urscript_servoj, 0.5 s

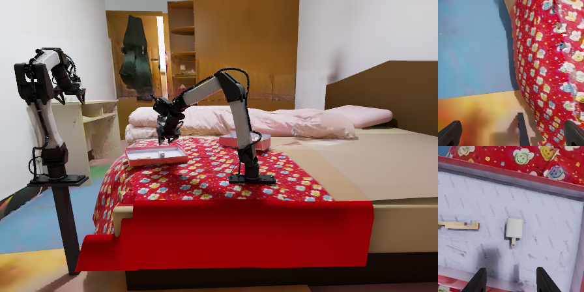R joints 70 102 77 -32 16 28, 201 -5 116, 45 38 -81, 61 -79 -4, 46. L joints 13 78 99 -84 6 12, 275 455 307, 47 0 -88, -2 -100 -1, 94. Camera -961 -251 404, 97 -2 -26, -2 -100 0
servoj([1.2131, 1.7876, 1.3414, -0.5565, 0.2862, 0.4939]) # right
rq_move(130) # right
servoj([0.2190, 1.3531, 1.7319, -1.4741, 0.0978, 0.2145]) # left
rq_move(0) # left

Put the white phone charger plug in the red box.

servoj([1.1825, 1.9453, 1.3595, -0.4312, 0.2899, 0.5073]) # right
rq_move(116) # right
